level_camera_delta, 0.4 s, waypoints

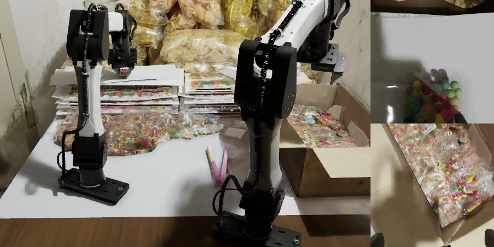R 319 324 847, 21 88 43, 91 -2 -41, 94. L -227 462 1262, -7 86 50, 99 0 13, 33. Camera 642, 0 48 88, 100 0 0

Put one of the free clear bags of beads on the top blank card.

R500500500 L500498499501501500497
